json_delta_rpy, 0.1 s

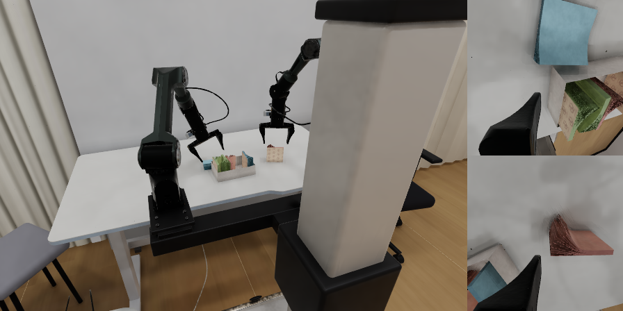R 362 -200 108, 1 0 -100, -36 -93 0, 98. L 379 95 87, -20 -35 -92, 10 -94 33, 99. Camera -637 305 638, 84 -26 -48, -30 -95 -2

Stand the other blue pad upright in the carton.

{"right": {"grip": 1.00}, "left": {"position": {"x": 2.5, "y": 1.7, "z": -1.8}, "rotation": {"roll": -0.1, "pitch": 1.6, "yaw": 3.9}, "grip": 1.00}}
